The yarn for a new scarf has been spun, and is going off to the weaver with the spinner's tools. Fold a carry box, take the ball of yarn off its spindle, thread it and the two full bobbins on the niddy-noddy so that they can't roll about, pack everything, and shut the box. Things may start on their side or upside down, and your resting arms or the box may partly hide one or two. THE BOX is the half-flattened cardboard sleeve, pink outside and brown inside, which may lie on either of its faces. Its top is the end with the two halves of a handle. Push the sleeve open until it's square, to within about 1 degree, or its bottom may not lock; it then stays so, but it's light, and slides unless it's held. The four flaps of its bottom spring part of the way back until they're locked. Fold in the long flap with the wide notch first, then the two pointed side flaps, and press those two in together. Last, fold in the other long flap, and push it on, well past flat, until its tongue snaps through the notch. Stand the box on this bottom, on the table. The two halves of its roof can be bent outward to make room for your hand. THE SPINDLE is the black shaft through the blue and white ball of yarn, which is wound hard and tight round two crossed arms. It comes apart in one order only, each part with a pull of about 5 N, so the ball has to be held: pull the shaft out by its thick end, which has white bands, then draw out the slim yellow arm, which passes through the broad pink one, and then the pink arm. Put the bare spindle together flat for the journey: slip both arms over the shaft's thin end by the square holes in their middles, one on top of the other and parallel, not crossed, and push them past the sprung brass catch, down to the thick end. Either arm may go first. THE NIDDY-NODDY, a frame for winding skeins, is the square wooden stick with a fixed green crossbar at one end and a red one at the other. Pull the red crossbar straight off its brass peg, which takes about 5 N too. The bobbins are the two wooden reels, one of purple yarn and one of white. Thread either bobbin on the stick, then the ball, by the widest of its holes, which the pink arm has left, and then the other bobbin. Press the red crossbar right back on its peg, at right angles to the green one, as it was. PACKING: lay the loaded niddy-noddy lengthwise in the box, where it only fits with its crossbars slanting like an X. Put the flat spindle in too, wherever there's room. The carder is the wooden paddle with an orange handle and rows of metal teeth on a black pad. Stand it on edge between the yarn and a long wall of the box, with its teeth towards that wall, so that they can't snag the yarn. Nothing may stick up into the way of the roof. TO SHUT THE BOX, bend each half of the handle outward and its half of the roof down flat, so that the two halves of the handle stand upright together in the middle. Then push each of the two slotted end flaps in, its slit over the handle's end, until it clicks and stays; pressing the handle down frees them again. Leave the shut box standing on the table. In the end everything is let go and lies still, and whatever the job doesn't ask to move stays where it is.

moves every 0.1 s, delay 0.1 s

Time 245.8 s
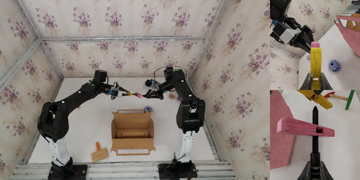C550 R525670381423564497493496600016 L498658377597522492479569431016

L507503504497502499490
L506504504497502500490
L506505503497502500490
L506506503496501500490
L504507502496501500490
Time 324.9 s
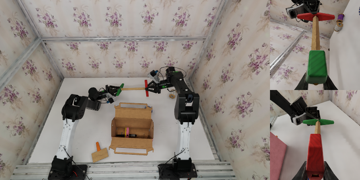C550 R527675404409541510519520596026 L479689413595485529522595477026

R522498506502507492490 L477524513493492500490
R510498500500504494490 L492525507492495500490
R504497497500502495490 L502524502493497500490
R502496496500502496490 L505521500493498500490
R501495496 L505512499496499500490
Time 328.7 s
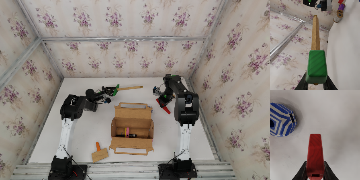C550 R560708385493599488573513567026 L473695417592487538524593473026

R534525477490503475490
R525531484493501483490
R518535490496500488490
R513525498499500492490
R510514501500500494490
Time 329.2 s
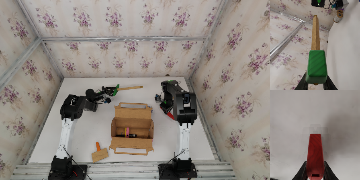C550 R566719378509597478576507564026 L473695417592487538524593473026

R509504503501500495490
R508501501500500495490
R508501499499500495490
R508500498498500495490
R507500497498499496490
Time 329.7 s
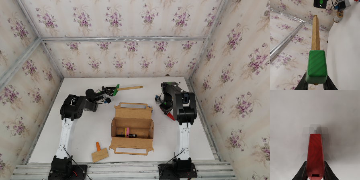C550 R567720379511597480576505564026 L473695417592487538524593473026

R505500498498500497490
R503499498
R501499498
hold
hold
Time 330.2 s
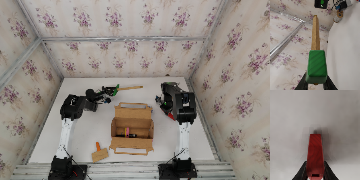C550 R568720378514597478576504564026 L473695417592487538524593473026

hold
hold
hold
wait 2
R500500500501500501524
R500500500501500501524
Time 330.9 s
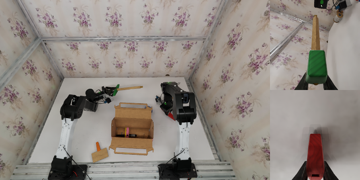C550 R568720378514597478577504564027 L473695417592487538524593473026

R500500500500500501521
hold
hold
hold
R497480503
R496460505
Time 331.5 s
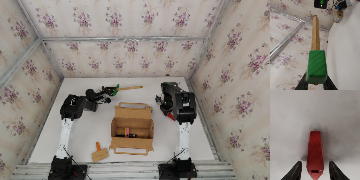C550 R568719378514597478577504564048 L473695417592487538524593473026

R498447511502499500521
R501445511503498500521
R517462520509496500511
R533477531514493500500
R548485542520491498500
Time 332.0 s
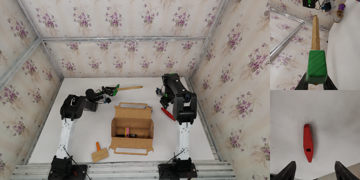C550 R570705387513598486575499566068 L473695417592487538524593473026

R559482554527490496500
R563476560530488492500
R564468562532487488500
R545469547525489489500
R526471533519492492500
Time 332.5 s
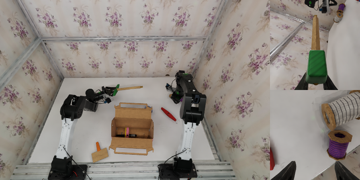C550 R592705402518598512569479570068 L473695417592487538524593473026

R511474521513495494500
R504476514510496496500
R503478511508498497500
R502478509508498497500
R502481507507499497500
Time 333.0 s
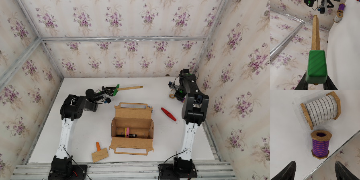C550 R595701406520596519565473571068 L473695417592487538524593473026

R502487505505500498500
R500497502
R499505499
R499507498
R499507498
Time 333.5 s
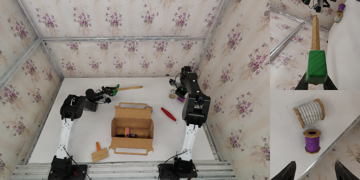C550 R596696408522594525564467569068 L473695417592487538524593473026

R499507498
R499507498
R500506499
R500505499
R500504500
R500504500
R500504500
R500504500
R500504500
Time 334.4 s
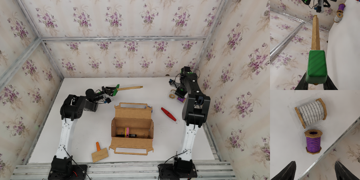C550 R596697407522595524564468570068 L473695417592487538524593473026

R500503500
hold
hold
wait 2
R503513502
R505526504502500501500
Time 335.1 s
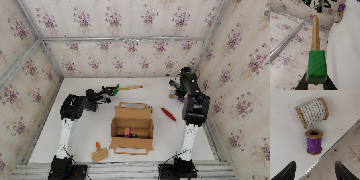C550 R596698407522595523564468570068 L473695417592487538524593473026

R507536506
R506529506
R507522510504499501500
R508515511505499501500
R509514510504499501500
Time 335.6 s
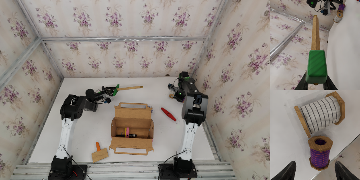C550 R596709408522595523564468570068 L473695417592487538524593473026

R507512508503499501500
R505512506
R504510504
R504510504
R504511503
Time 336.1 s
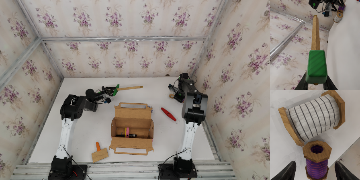C550 R598713410522594525565467569068 L473695417592487538524593473026

R505512503
R505512503
R505510502
R504506502
R503503501
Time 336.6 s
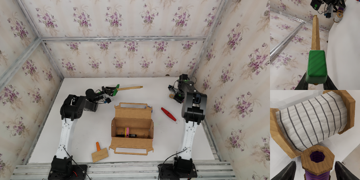C550 R598717411522594525565467569068 L473695417592487538524593473026

R502502501
R502502501
R503502500
R502502500
R502502499
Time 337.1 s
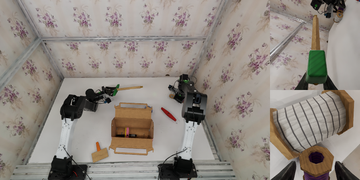C550 R599717411521594526564467569068 L473695417592487538524593473026

hold
hold
hold
hold
hold
R500500500500500500460
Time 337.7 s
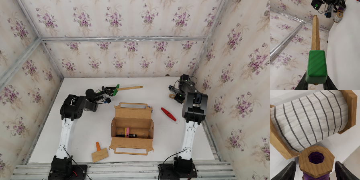C550 R599717411520594526564467569068 L473695417592487538524593473026

R500500500500500500460
R500500500500500500460
R499501499499500500460
R499500499499500500460
R499500499499500500460
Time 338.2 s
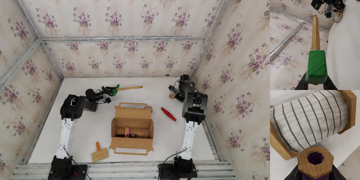C550 R599717411520594526564467569042 L473695417592487538524593473026

R499485499 L522493501506494504490
R498470498 L544485501511489508490
R492453502500496499490 L560483498515484513490
R487439508503492498490 L566486494516482517490
R475429512505484497490 L539501499510484514490
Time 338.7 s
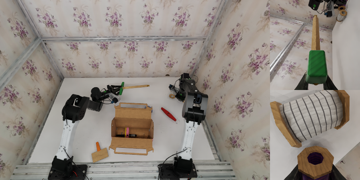C550 R599711411520595523563469571042 L491686414590487542518598490026

R462424513505477495490 L511514507504486511490
R451429512506471494490 L492523512499489507490
R447435511507468493490 L486522511496491505490
R445446509508465493490 L490518506496495503490
R444452510509463492490 L494516503496497503490
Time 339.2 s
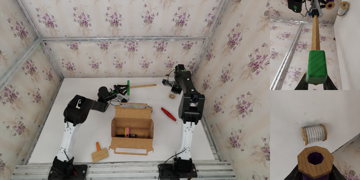C550 R582696416515594531535466587042 L495686415586492550511599497026

R443454510510464491490 L496512501497498502490
R442455509512464491490 L498508501
R444460507511472493490 L499505500
R447466504510479495490 L500502500
R466471504509488498490
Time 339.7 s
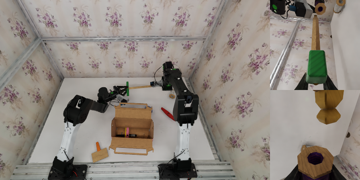C550 R560690418508592539495461592042 L494689415585495552509599495026

R483473503508494499490
R496474504508498499490
R502474503508500500490
R502474503508500500490
R502474503508501500490
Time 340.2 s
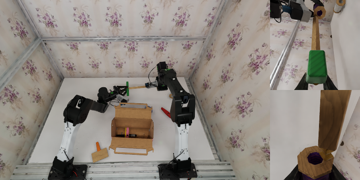C550 R554690418506591540489460591042 L494689415585495552509599495026

R502474503507501500490
R502482503505501500490
R501493502
R501500502
R501501502
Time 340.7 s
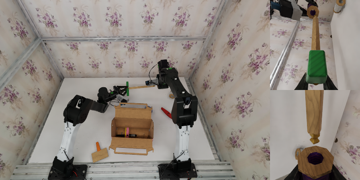C550 R554683418506589546489455589042 L494689415585495552509599495026

R501501502
R501501502
R500502502
R500503501
R500504500
R500505500
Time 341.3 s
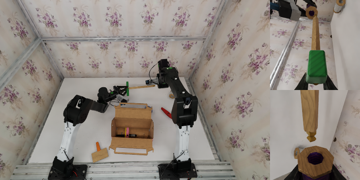C550 R555681419506588547489454588042 L494689415585495552509599495026

R500506499
R500506499
R500506499
R500506499
R500506499
R500503499
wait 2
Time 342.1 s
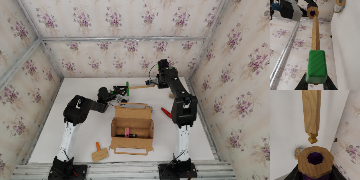C550 R555683419506589546489455588042 L494689415585495552509599495026

hold
R498503500500500501490
R495505500500499502490
R494507500500499503490
R492509501499499504490
R491510501499499505490
R490509501500498506490
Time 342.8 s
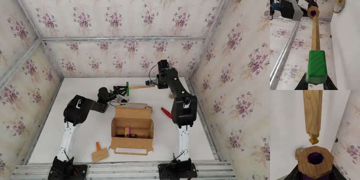C550 R554684419506589545490455589042 L494689415585495552509599495026

R491508501500498505490
R492506501500498504490
R493503501501499503490
R494502501
R494503501
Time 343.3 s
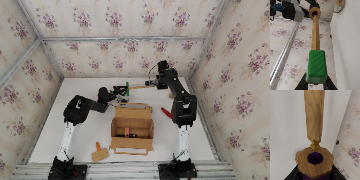C550 R553686419504589545491455589042 L494689415585495552509599495026

R495502500
R495501500
R496500500
R497498500
R498498500
